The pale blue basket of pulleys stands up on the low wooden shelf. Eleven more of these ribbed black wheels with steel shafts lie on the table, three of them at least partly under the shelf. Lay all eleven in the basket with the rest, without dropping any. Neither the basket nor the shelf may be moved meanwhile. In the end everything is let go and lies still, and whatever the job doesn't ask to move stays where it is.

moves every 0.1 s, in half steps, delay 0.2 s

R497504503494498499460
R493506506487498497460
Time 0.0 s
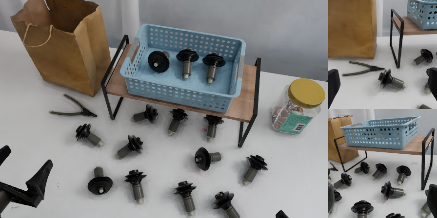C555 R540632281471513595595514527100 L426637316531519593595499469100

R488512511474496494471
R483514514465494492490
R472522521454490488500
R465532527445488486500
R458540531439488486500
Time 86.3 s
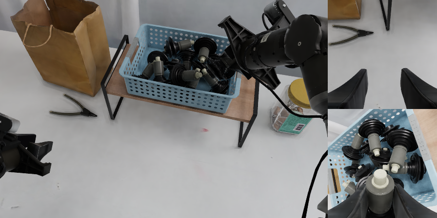C555 R534608358471576558566560455026 L433632321528570565592500461037

R498574517489496498490
R498564509493498497490
R499542502
R498524500
R495514497
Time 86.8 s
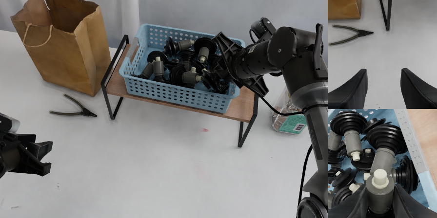C555 R534622363471580552567556451026 L433632321528570565592500461037

R495510497
R495510497
R495510497
R497510497
R499508496
R500508498
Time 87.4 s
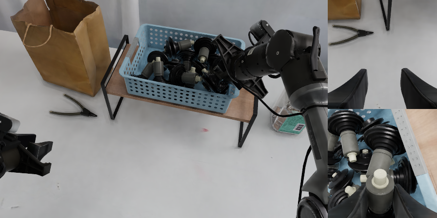C555 R534623363471580552567556451026 L433632321528570565592500461037

R500508498
R500506498
R500506500
R500504500
R500504500
R500504500
R500504500
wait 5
R500502498498500500514
R501500498498500500512
R503498495498500500510
R504486493
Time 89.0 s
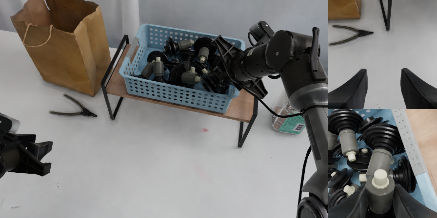C555 R534624363471581552567555451031 L433632321528570565592500461037

R508458480504500501500
R513434468506500501500
R508400437512494491500
R507378410519490483500
R473388414532470470500
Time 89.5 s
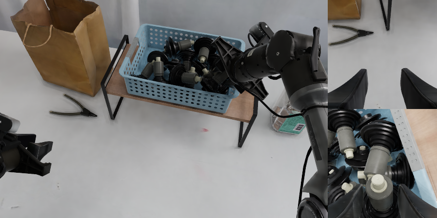C555 R534622361471581551568555451036 L433632321528570565592500461037

R440408428544450459500
R420436457550436451500
R417448481553434448500
R435454493554438444500
R448458496552444442500
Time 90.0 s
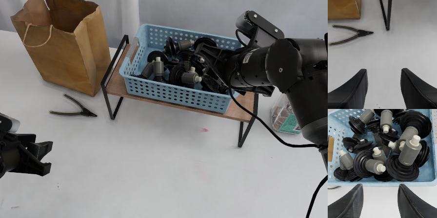C555 R524606347472575560588545485036 L433632321528570565592500461037

R467460498547454448500
R479462499540462453500
R491464498531472466500
R497466497525480476500
R501470496517490486500
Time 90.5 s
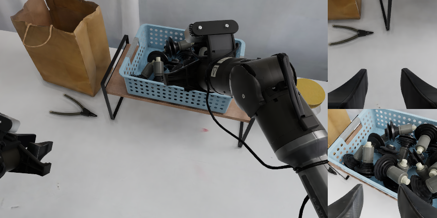C555 R513604347472567569595511528036 L433632321528570565592500461037

R503470495513496493500
R505470495510498498500
R505472495508500500500
R505472495508500500500
R505472495509500502500
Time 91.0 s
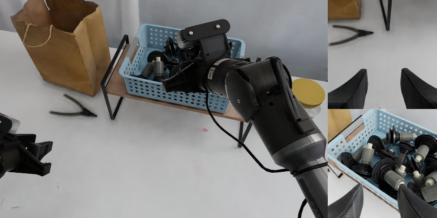C555 R513604347474565571594501534036 L433632321528570565592500461037

R505476495507500503500
R503484497
R500494498
hold
hold
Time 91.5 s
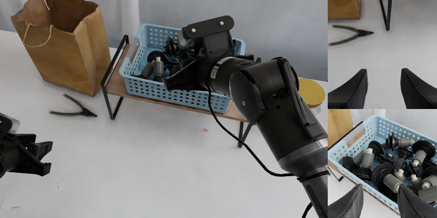C555 R513600347473562573594500535036 L433632321528570565592500461037

hold
hold
hold
hold
hold
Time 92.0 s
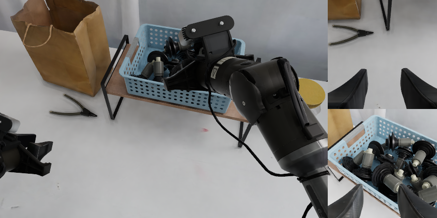C555 R513600347473562573594500535036 L433632321528570565592500461037

hold
hold
hold
hold
hold
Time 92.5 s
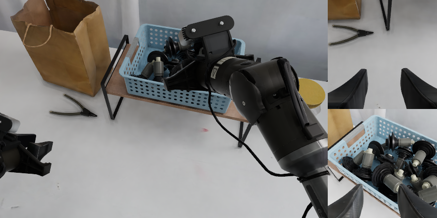C555 R513600347473562573594500535036 L433632321528570565592500461037

done
